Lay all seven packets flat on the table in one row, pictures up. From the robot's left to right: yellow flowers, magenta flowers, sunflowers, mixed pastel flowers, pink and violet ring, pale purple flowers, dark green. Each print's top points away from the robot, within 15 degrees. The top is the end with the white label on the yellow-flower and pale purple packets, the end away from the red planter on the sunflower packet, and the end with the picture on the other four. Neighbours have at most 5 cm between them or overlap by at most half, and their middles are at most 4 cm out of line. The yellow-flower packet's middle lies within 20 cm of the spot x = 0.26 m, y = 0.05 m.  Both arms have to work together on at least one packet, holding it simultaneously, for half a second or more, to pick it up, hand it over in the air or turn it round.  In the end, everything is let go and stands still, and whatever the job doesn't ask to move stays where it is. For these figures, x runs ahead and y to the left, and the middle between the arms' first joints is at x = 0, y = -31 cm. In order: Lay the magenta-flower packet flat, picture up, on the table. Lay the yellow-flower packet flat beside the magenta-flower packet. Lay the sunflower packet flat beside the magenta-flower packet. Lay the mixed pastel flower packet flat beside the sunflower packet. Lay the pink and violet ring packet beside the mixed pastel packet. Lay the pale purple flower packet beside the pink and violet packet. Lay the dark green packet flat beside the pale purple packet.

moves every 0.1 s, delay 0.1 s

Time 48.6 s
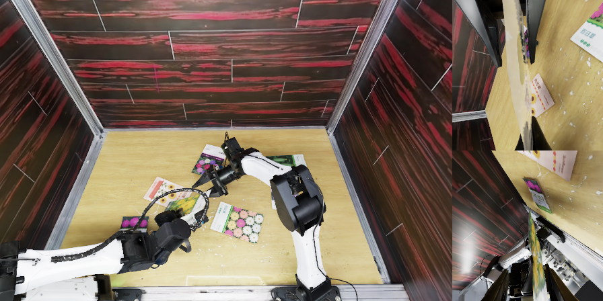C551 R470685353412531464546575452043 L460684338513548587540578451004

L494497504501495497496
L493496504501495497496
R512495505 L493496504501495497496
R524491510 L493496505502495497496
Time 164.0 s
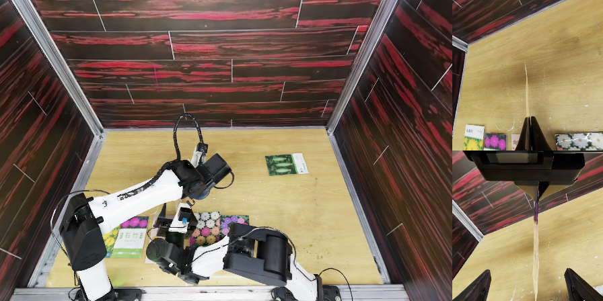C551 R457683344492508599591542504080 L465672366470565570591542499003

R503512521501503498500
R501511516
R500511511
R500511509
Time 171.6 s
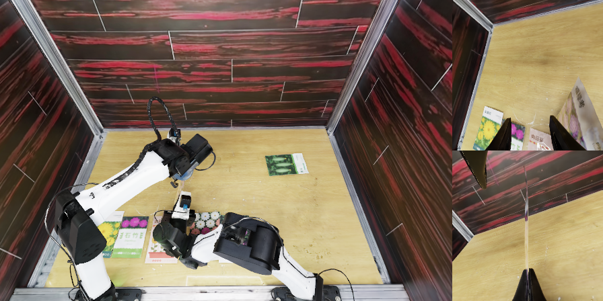C551 R458689356494509599593537502003 L442664371452567557587541525042

R517483525497500495499 L456498514501487504500
R524479534495498492499 L464498511501489504500
R530473540494498491499 L471498509501491504500
R529472538493497491499 L478499507501493504500
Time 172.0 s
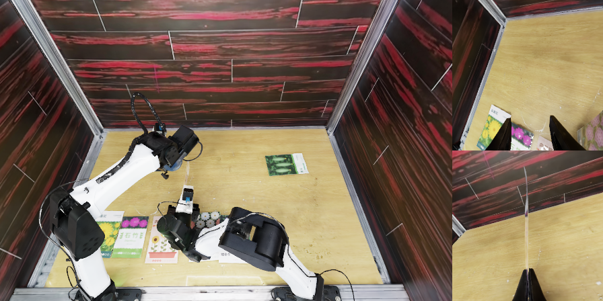C551 R464688364495515599596528501003 L433663374447567552585541534042

R529477532492495490499 L483501505500495504500
R530482529490494488499 L485502504500495504500
R532485527490494488499 L487502503500496505500
R534485524488494489499 L488502503500496505500
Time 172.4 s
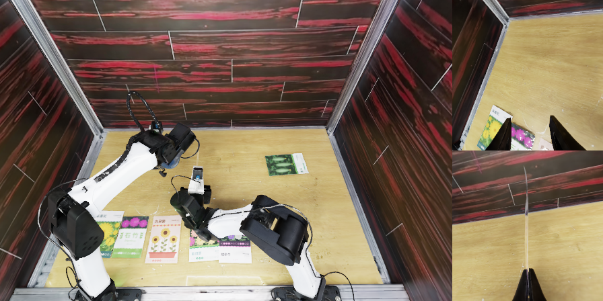C551 R473684375494526596599515502003 L432663375447567552584540535042

R537485521488494490499 L488503503500496505500
R537486517487494492499 L488503503500496505500
R539487513487494493499 L488502503500496504500
R541489510486494493499 L488502503500496505500
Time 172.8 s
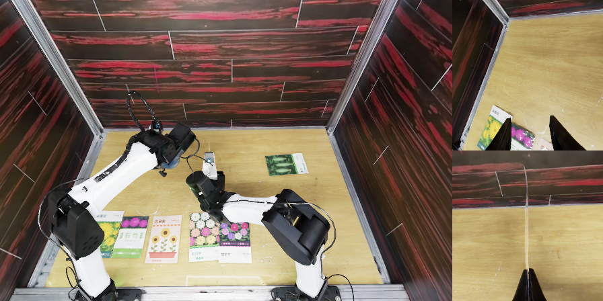C551 R485683382494540591600505505003 L432663375446567552584541535042

R539488507486495494499 L488502503500496504500
R541488503485495496499 L488502503500496505500
R541488500485495497499 L488503503500496505500
R539484499486495499499 L488503503500496505500
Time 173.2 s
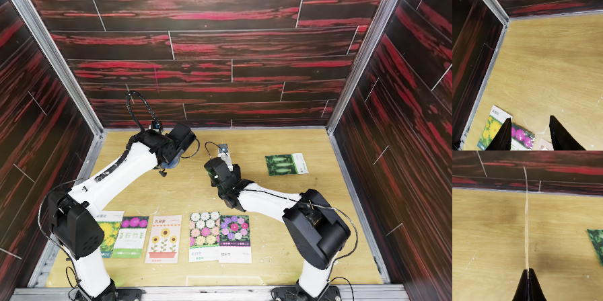C551 R500685383495557582600497508003 L432663375446567552584541535042

R538482496486495501499 L488503503500496504500
R538482492486495502499 L488503502500496504500
R535482490487495503499 L488502502500496504500
R535484485487495505499 L488502503500496504500
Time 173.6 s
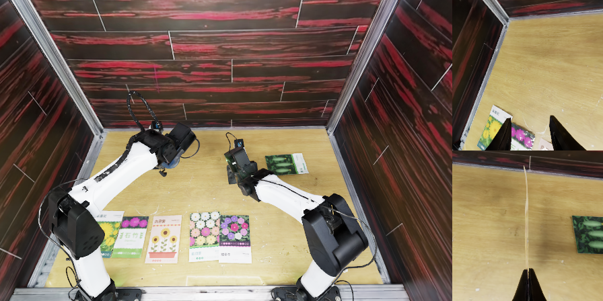C551 R512685382494570571599497511003 L432663375446567552584541535042

R534485482486496506499 L488502503500496504500
R531486481487496507499 L488502503500496504500
R529485477487496509499 L488503502500496505500
R527485474487496510499 L488503502500496505500
